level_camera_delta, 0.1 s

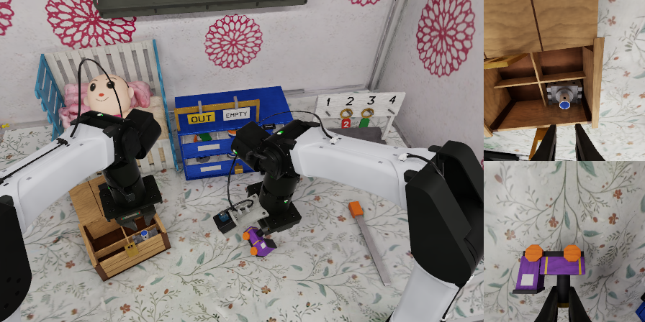R 48 657 393, -12 99 -2, -43 -3 90, 12. L -203 643 398, 0 100 -2, 91 1 42, 21. Camera 745, 0 76 66, 100 0 0

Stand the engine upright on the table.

R544485498512499471488 L500500500500500500501
